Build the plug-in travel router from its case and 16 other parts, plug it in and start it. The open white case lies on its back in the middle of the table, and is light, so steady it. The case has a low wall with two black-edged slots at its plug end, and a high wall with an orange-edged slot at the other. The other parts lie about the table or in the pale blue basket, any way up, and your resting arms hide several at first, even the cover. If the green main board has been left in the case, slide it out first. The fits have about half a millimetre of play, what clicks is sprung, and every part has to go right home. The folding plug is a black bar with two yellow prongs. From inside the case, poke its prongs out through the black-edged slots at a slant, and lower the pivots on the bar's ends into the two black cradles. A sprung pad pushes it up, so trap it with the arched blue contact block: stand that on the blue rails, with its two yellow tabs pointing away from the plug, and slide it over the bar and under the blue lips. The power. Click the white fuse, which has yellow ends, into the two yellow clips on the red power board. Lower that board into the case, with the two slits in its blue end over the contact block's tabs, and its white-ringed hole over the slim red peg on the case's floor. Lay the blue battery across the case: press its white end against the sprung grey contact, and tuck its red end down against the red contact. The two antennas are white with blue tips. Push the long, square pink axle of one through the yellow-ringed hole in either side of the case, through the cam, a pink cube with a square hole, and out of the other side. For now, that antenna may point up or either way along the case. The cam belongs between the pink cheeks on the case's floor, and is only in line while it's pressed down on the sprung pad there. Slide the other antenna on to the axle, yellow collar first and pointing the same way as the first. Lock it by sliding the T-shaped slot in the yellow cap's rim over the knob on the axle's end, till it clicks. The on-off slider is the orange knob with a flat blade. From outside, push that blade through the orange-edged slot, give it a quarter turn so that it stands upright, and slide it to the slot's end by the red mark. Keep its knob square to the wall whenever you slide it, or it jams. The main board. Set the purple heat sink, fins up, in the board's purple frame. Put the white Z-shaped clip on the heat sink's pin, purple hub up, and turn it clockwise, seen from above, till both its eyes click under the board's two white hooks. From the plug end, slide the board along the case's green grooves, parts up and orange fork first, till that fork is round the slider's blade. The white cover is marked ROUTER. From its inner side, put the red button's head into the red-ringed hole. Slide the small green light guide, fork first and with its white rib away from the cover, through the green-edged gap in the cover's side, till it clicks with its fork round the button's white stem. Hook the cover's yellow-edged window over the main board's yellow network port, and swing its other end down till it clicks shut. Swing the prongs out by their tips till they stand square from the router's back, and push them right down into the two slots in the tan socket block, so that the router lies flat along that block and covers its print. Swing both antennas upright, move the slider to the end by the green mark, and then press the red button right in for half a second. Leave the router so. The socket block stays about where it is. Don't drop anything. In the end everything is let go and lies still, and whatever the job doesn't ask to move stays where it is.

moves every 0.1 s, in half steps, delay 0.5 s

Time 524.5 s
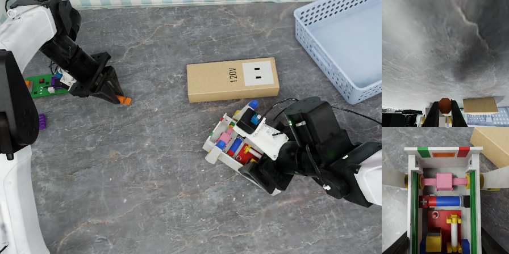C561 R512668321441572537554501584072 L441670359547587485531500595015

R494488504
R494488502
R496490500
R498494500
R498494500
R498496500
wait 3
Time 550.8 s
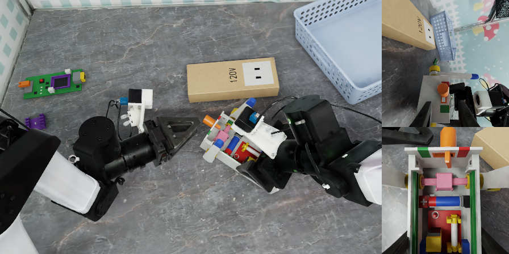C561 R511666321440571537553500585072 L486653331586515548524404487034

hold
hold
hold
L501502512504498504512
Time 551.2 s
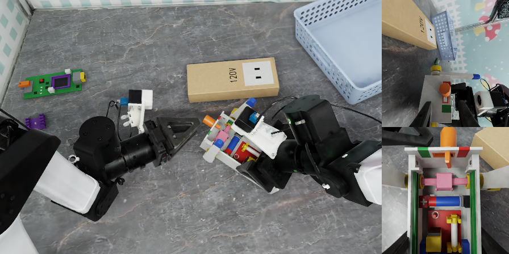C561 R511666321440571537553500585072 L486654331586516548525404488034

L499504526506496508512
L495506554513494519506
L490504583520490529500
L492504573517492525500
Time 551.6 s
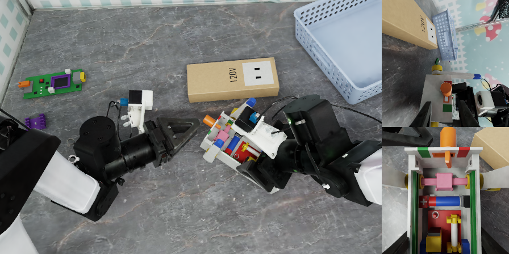C561 R511666321440571537553500585072 L486654331586517548525404489034

L488508571516494531500
L484514571516494537500
L485510563514496531500
L480508569516496535500
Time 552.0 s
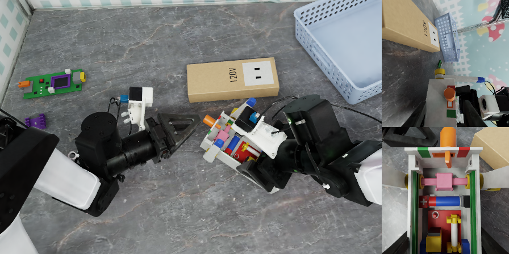C561 R511666321440571537553500585072 L486655335585519550530406486045

L476514571516496541500
L481510559512498533500
L475514563512498537500
L469526564510500544500
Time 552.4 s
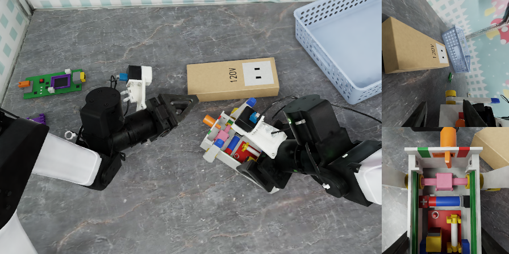C561 R511666321440571537553500585072 L483655347579527555544413479045

R500496498 L462526576511502551500
R498490498 L456528578511502555500
R498482498 L452536569507506558500
R496478496498496498490 L449542561503508558500
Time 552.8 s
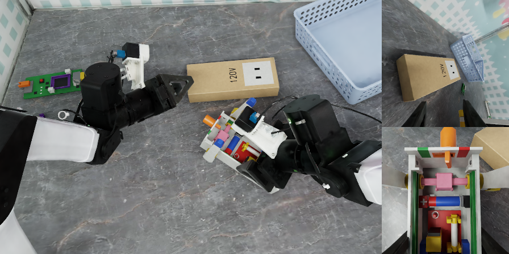C561 R511666321440571537553500585072 L480654357572534560558423473045

R490486501496490494490 L447544555501510558500
R484492507494482492490 L445542551499512558500
R480504507491474488490 L442540543497516558500
R480522503489470485490 L440540539495518558500
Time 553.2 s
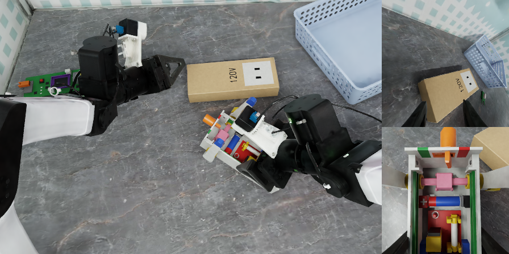C561 R511665321440571537553500585072 L475653370563543564574441467045

R482540493485466481490 L438540531493520558500
R481546483483464479490 L435542525491522557500
R481544483485464479490 L435542520489524555500
R479540485487464479490 L435542516487526555500
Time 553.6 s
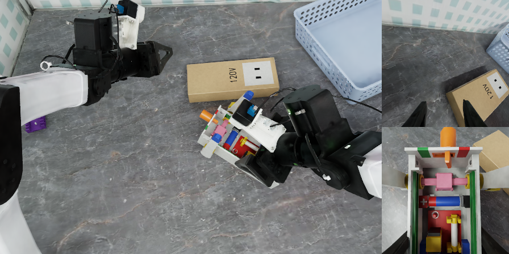C561 R510661323439571536550499587072 L466655380552556565585464462045

R479538483487464479490 L434540508485528553500
R479540481485462479490 L434538504485532551500
R479542475485462479490 L432538496483534549500
R481544473485462479490 L431538492480534547500
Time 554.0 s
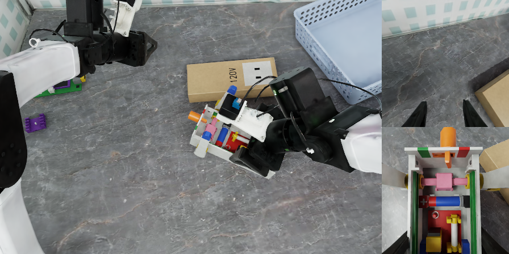C561 R506662325440576526537498593072 L457656387540568562588488455045

R484544469483466481490 L433538486476536545500
R488540469483470481490 L435536481474538543500
R494536466483478485490 L436534473474538541500
R500534466485484489490 L434536467472540540500
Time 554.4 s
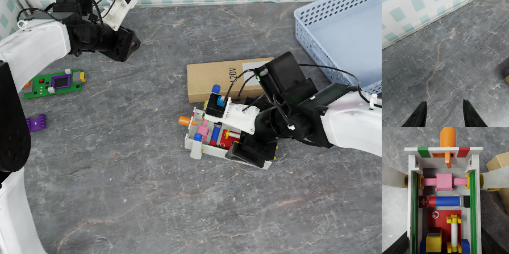C561 R503664328444581517523495597072 L446657391529578555582509444045

R502538466485488491490 L436536461470540538500
R502542470486492493490 L438534459468542536500
R502546470486494493490 L439532453466544532500
R502552472486494493490 L441530449464544530500
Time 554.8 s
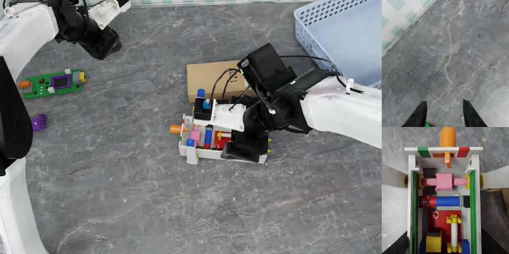C561 R500666329448585510510495599072 L435659392519586547569523431045

R502554472486494493490 L443528445463544526500
R502556470486494493490 L451528443465540522500
R504554468484494493490 L463526446469534518500
R504550468484494493490 L473530453473528513500
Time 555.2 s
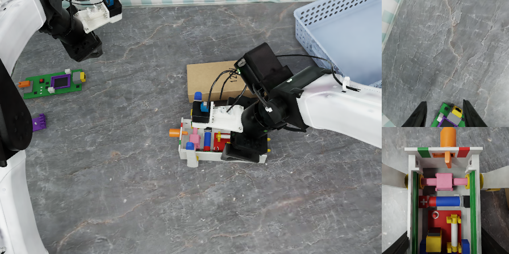C561 R500666328449586508506495600072 L424660389509593536550527418045

R504548468486494493490 L482532463474524509500
R504546468486496495490 L484534471478518507500
R504544468486496495490 L487534477480514503500
R504544468484496493490 L493534478484508501500
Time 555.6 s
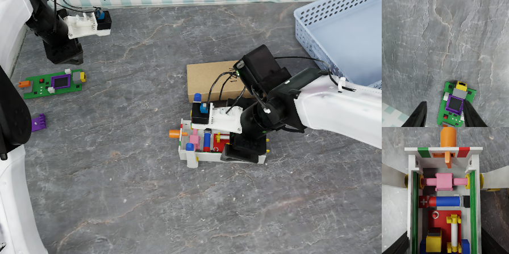C561 R499668329449586508506494600072 L415660384502597524529522407045

R504540468484496493490 L497536484486504501500
R504540468484496493490 L501538486488502499500
R504540468484496493490 L503544488488502499500
R504534470486496495490 L503542488488500499500
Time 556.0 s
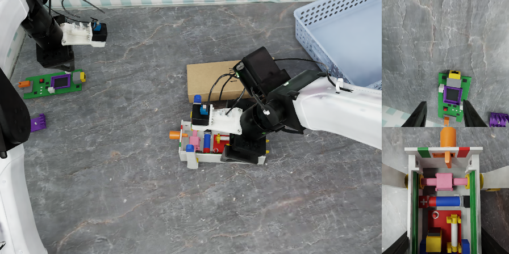C561 R499669329449586508506494600072 L411662381499598517517517403045

R505522474488496497490 L503542486488500499500
R505514480492498498490 L503538486488500497500
R505514482492498496490 L503534486490500497500
R505512486494498496490 L503532488490498497500
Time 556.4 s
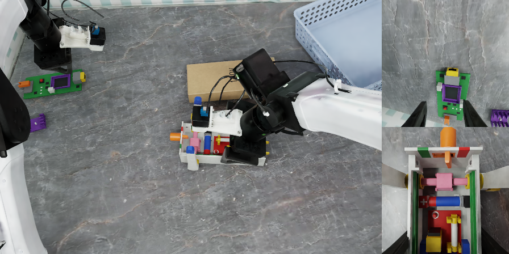C561 R500671328450586507505495600072 L410662380498599516514516402045

R505512486494498496490 L505532488490498497500
R503512488494500496490 L503526490490498497500
R505512490 L504516492494498498500
R506510494 L504504494
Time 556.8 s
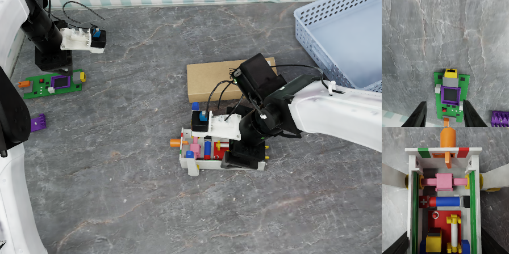C561 R499673327450586504504498600072 L410664380498599515513515402045

R506510494 L504494498
R506510494 L504492498
R506508494 L504492498
R506508496 L504492498
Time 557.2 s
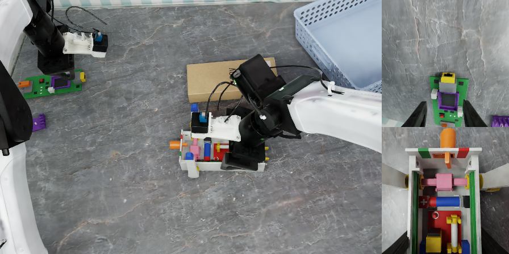C561 R499673326450587503504499600072 L410668379498599512513512402045

R506508496 L502492500
R506508496 L502492500
R506508496 L502494500
R506508496 L502494502
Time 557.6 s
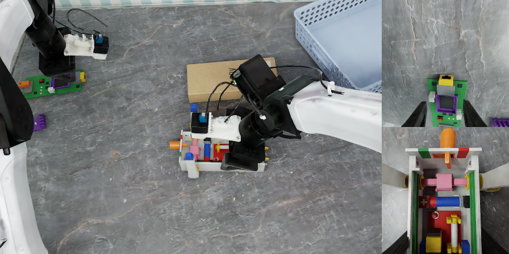C561 R499673326450586503503499600072 L410669379498599511513511402045

R506508496 L502494502
R506508496 L502494502
R504506496498500498516 L506498502500502500500
R502502496498500500516 L508504504498502500500
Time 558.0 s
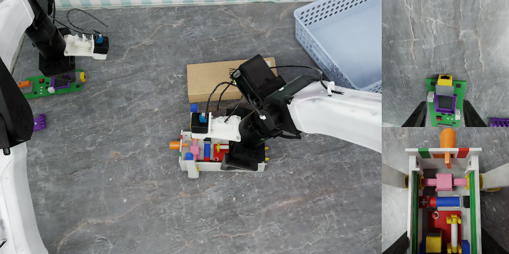C561 R499673326450586502504499600072 L410669378498599510514510402045

R500498498500502500512 L508516504494502498500
R491474515508502508500 L506526506490502499500
R493464520510504507500 L506540508486502499500
R497460522510504507500 L508558500482502499500
R507442522510504507500 L508558492480500499500
R513428521510504507500 L505548488484500499500
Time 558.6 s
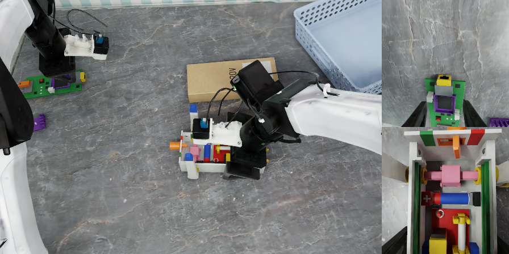C561 R500677323452588498503504600087 L410668378498600510514510402045

R517420519510504507500 L504534492488500499500
R511412523513502509500 L502528494490500499500
R506410530517502511500 L502528498492500500500
R498412534519500513500 L502530496492500500500
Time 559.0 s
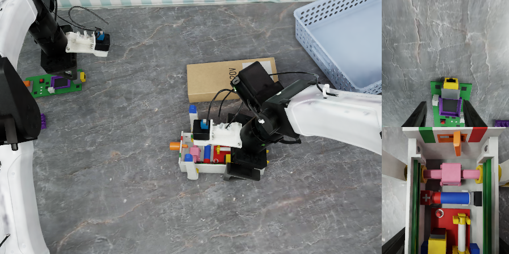C561 R501677323452588498503504600087 L411670380499600507514507401045

R494412538521500513500 L502530492492502500500
R490410543523500515500 L502528494494502500500
R488408545525500515500 L502528496494502500500
R486408547527500517500 L502528496494502500500
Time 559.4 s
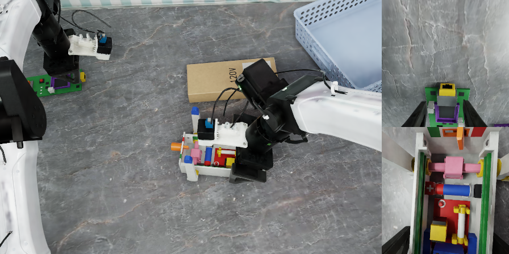C561 R504674321454589494505509599087 L411672380499600504514504401045

R486408547527500517500 L502522496
R485414549527500517500 L502508500
R485418549527500517500 L500494504
R485422549527500517500 L498490504
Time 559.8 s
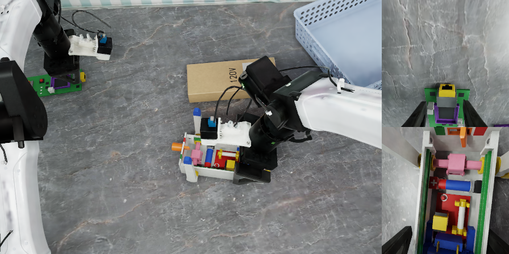C561 R505672319456589492505512599087 L411673380499600503514503401045

R485424549529500516500 L498490502
R485424549529500516500 L498494500
R485424551529500516500 L498494500
R484432547525500515500 L498494500
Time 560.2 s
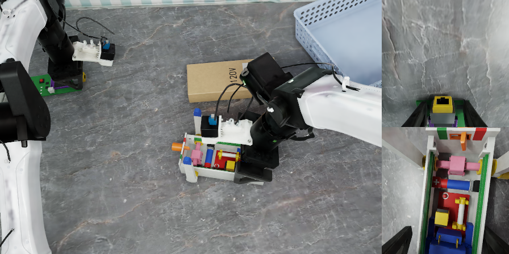C561 R506670319456589492505512599087 L412677379500600499514499401045

R486452537519500511500 L498494500
R493480518510500505500 L498494500
R498500504 L498494502
R500506498 L498494502
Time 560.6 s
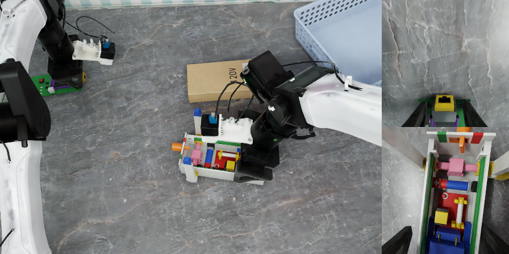C561 R505668320454589493505510599087 L412677379500600500514500401045

R502506496 L498494502
R504506496
R504508496
R504508496
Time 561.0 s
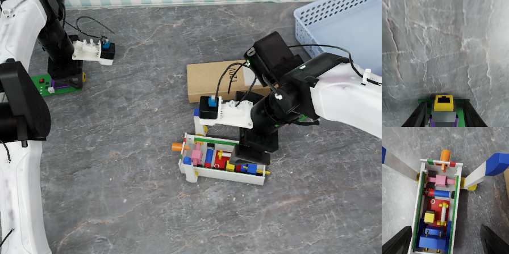C561 R503660325449586502505500600087 L412677379500600500514500401045

R504506496
R502504498
hold
hold
hold
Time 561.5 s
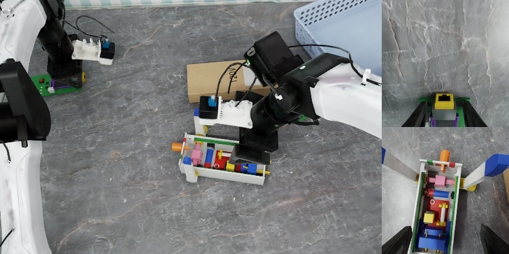C561 R503660325449586502505500600087 L411676379499600500514500401045

R508488508500504498493 L500498500500500500493
R517476515500508498493 L500498500500500500493
R534458532500516500486 L500500500500500500486
R549440547502524500486 L500500500500500500486
R553428555504526502486 L500502500500500500486
R559434553504528502486 L500502500500500500486
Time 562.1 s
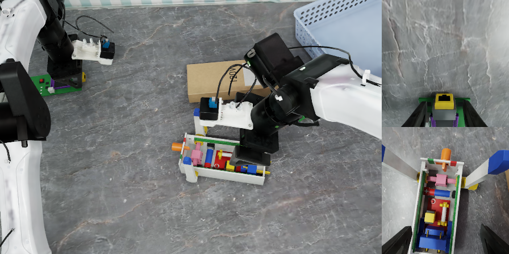C561 R504660325449586502505501600086 L411676379499600500514500401044

R565446549502530500486 L500502500500500500486
R571456548500532498486 L500502500500500500493
R550466535500526498486 L500502500500500500493
R552468537500526498486 L500498500502500500493
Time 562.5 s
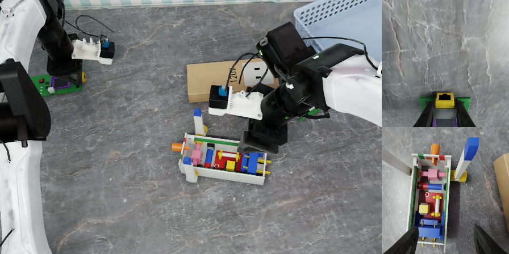C561 R509656329449586505512501599068 L411676379499600500514500401027

R560470539502528500489 L500496500
R573466546502532500495 L500492500
R560470539504528500500 L500492500
R560470537504528500500 L502486500504500500490
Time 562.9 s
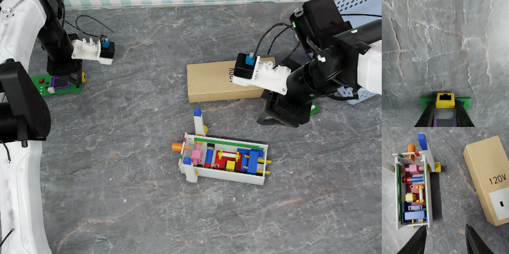C561 R519649337450585514527500596047 L411676379499600500514500401026

R564474537504528500500 L502478498508500500490
R576476540504532500500 L500472498510500499490
R564478535504526500500 L500472504510500499490
R564480531504526500500 L503462514514500501490
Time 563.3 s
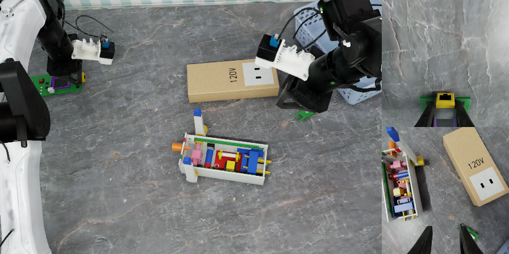C561 R529647343452585520540501592034 L411676379499600500514501401026

R568480530506528500500 L505456512514500501490
R580480534506532500500 L504446506514500501490
R566482529506528500500 L504452508512500501490
R567490524506528500500 L512440503510500499490
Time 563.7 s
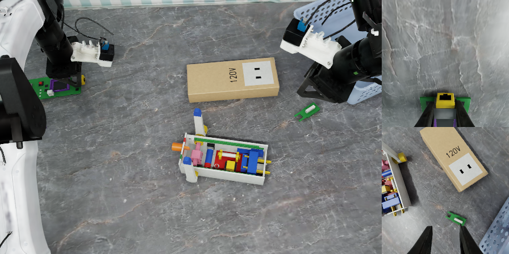C561 R540646347455585526552501585034 L412675377499600500514500401026

R571494520504528500500 L520430499508500500490
R583498522504532500500 L528416493
R569496520504526498500 L524420495506500500490
R567498516506528498500 L533416486506498500490
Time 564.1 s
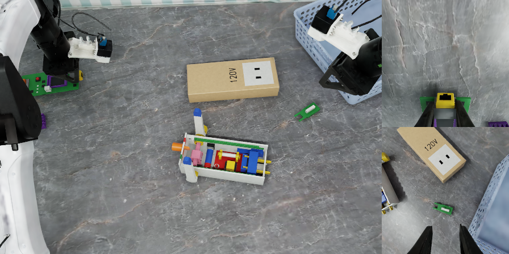C561 R551644351459585533563501577034 L412671377499600504514504401026

R573500514506528498500 L541420474
R587502511506532500500 L550418465
R573498514506528498500 L541434474
R571500512506528498500 L547442473500496498490
